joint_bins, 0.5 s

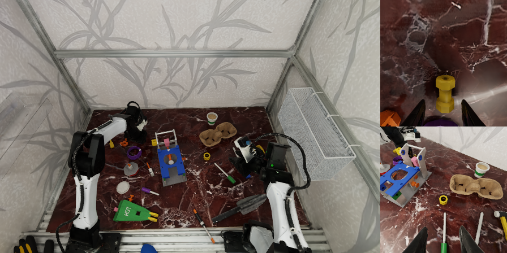R joints -14 56 39 -29 -45 -35, 283 -257 198, 66 56 -50, 64 -77 0, 42. L joints -11 131 101 -45 2 7, 487 198 26, 25 -8 -97, -32 -95 0, 46. Camera -121 -72 892, 63 0 -78, -1 -100 0

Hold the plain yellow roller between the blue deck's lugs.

128 128 128 129 128 128 113 128 128 128 128 128 128 126
